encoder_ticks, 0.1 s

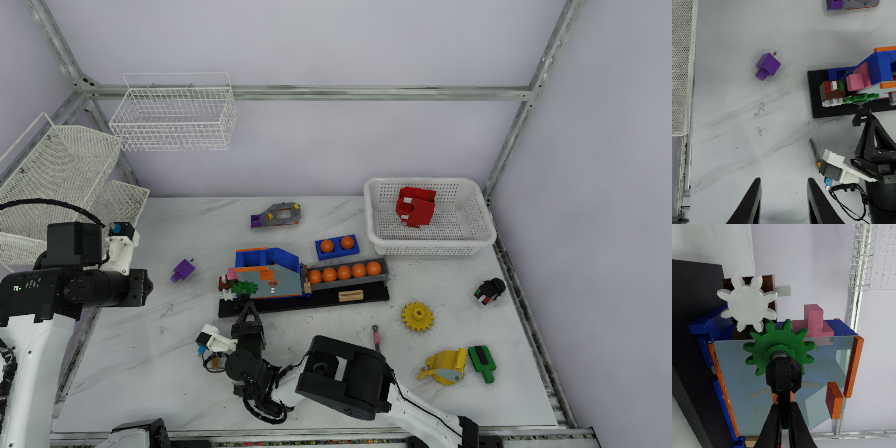R joints 73 139 74 66 68 -89, 299 147 92, 100 10 1, -1 -2 100, 7. L joints 7 64 80 -74 4 5, 251 326 269, 52 0 -85, 0 -100 1, 31. Camera -120 -41 891, 65 -2 -76, -2 -100 1
2884,3635,2894,2795,2816,1031,7,2129,2774,2955,1201,2091,2110,31

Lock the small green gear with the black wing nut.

2884,3639,2898,2786,2817,1032,0,2129,2774,2955,1201,2091,2110,31
